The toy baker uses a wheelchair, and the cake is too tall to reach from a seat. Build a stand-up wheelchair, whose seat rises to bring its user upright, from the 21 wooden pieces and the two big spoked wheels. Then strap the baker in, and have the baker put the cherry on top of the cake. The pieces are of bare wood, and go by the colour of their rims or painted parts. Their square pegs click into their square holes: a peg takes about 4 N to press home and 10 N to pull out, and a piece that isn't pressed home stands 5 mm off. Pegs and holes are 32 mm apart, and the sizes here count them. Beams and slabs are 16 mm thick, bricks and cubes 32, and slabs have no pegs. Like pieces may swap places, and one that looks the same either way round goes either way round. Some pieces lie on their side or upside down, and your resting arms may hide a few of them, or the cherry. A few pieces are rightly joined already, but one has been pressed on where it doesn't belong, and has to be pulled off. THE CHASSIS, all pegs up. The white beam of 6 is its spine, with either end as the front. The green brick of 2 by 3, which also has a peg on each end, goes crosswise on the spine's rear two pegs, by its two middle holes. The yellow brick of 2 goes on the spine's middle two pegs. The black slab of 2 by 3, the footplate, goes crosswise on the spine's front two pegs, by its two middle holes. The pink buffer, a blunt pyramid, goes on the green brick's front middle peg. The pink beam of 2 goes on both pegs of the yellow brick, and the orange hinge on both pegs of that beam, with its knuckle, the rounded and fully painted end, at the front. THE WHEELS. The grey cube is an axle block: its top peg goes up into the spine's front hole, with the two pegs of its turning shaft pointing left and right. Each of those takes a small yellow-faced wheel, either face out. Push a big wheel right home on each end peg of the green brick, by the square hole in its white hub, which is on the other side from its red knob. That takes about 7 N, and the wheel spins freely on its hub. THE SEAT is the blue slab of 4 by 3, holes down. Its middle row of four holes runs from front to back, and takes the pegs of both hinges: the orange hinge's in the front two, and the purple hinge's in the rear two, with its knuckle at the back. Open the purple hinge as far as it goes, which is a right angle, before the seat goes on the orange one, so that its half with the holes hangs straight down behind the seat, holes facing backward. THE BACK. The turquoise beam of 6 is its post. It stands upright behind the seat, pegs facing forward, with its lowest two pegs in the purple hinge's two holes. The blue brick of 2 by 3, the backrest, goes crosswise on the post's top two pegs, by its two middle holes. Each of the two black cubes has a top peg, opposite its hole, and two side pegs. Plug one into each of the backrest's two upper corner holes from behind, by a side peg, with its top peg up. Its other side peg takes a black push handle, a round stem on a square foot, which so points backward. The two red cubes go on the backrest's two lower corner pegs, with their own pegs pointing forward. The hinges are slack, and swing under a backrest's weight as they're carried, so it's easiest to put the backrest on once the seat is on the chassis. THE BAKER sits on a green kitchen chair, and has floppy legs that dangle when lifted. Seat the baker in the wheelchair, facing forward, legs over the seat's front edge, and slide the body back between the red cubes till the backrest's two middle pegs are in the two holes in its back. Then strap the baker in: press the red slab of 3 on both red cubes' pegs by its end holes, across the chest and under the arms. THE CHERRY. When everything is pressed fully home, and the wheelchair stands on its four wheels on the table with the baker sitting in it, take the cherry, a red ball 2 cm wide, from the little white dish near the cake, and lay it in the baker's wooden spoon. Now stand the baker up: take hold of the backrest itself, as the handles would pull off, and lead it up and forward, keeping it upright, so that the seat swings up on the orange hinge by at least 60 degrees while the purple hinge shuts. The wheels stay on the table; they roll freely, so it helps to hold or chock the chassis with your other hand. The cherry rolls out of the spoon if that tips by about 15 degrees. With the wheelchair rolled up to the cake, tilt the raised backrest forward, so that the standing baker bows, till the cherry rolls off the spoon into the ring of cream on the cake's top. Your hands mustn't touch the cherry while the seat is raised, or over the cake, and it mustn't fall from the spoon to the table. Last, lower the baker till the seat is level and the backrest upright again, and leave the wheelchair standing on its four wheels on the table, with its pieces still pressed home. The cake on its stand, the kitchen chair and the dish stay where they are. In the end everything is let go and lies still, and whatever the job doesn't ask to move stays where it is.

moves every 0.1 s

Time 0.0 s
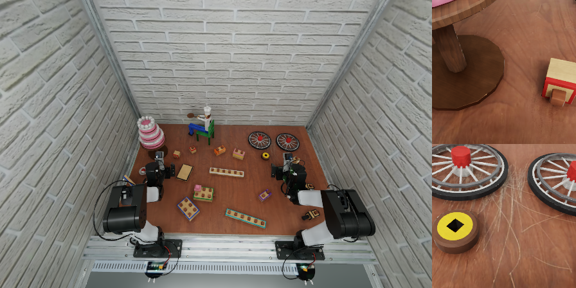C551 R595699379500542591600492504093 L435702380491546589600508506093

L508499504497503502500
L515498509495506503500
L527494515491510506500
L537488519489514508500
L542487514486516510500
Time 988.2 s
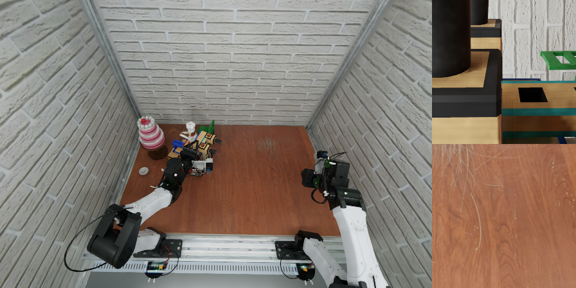C551 R607666345511571569599500485050 L485658378537500593497600501063

L498516501494500503490
L498516501494500503490
L499515501494500503490
L499515500494500503490
L499516500494500503490
L498516501494500503490
L498516501494500503490
L499516500494500503490
L499516500494500503490
L499515500494500503490
L498515501494500503490
L498516501494500503490
L499516500494500503490
L499515500494500503490
L499515500494500503490
L498515501494500503490
L498516501494500503490
L499516500494500503490
L499516500494500503490
L499516500494500503490
L498516501494500503490
L499515501494500503490
L499516500494500503490
L499516500494500503490
L498515501494500503490
L498516501494500503490
L499516500494500503490
L499515500494500503490
L499515500494500503490
L498516501494500503490
L498515501494500503490
L498516501494500503490
L499516500494500503490
L499516500494500503490
L499515500494500503490
L498516501494500503490
L498516501494500503490
L499519500493500503490
L500522499492500503490
L500522500492500503490
L500525499491500503490
L500528499490501503490
L500528499489501503490
L500531498488501503490
L501533498487501503490
L501533498487501503490
L501532498488501503490
L500532498488501503490
L501532498488501503490
L501532498488501503490
L501532498488501503490
L500532498488501503490
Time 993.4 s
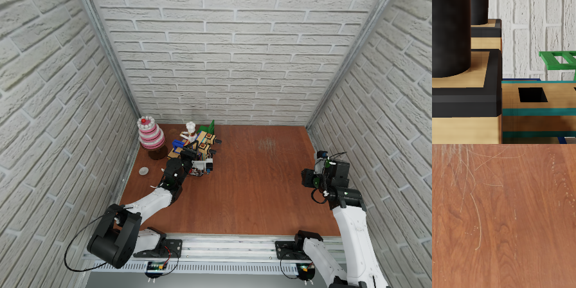C551 R607666345511571569599500485050 L485659378537501593497600500063

L500532498488501503490
L500531498488501502490
L500530498488501502490
L500530498488501503490
L500530498488501503490
L500531498488501503490
L500530498488501503490
L500530498488501503490
L500531498488501503490
L500531498488501503490
L500531498488501503490
L500531498488501503490
L500530498488501503490
L500530498489500503490
L500530498489500503490
L499530498489500503490
L500530498489501503490
L500530498489501503490
L500530498489500503490
L500530498489500503490
L500527498490500502490
L500525498491501502490
L501522498492501502490
L501520498493501502490
L500520498493501502490
L500520498493501502490
L500520498492501502490
L501520498492501502490
L501520498492501502490
L500520499492501502490
L500520499492501502490
L500520498492501502490
L501520498492501502490
L501520498492501502490
L501520498492501502490
L500520498492501502490
L500520499492501502490
L500520499492501502490
L501520498492501502490
L501520498492501502490
L501520498492501502490
L500520499492501502490
L500520499492501502490
L501520498492501502490
L501520498492501502490
L501520498492501502490
L500520499492501502490
L500520499492501502490
L500520499492501502490
L501520498492501502490
L501520498492501502490
L501520498493501502490
L500520498493501502490
L501518499493501502490
L501516499494501502490
L501515499494501502490
L501514499495501502490
L501514499495501502530
L501514499495501502530
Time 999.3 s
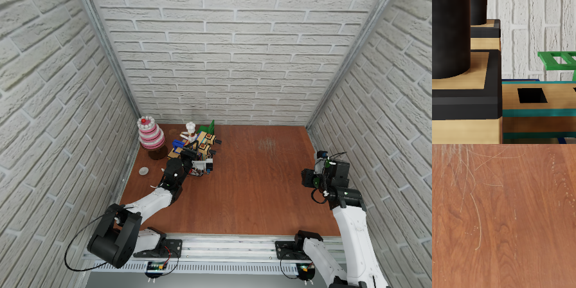C551 R607666345511571569599500485050 L485659378537501593497600500066

L501513499495501502526
L501510499496501501500
L501507499
L501505499
L501504499
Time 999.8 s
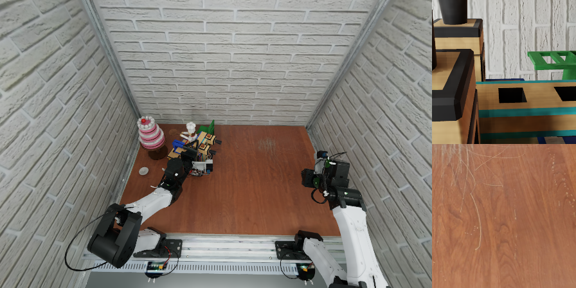C551 R607666345511571569599500485050 L485661378537505593496600496092

L501503499
L501503499
L501502499
L501502499
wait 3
L500497499501500500500
L500492499503500500500
L498489497504500499500
L497487495505500499500
L495486490505500499500
L494485485505500499500
L492485479505500499500
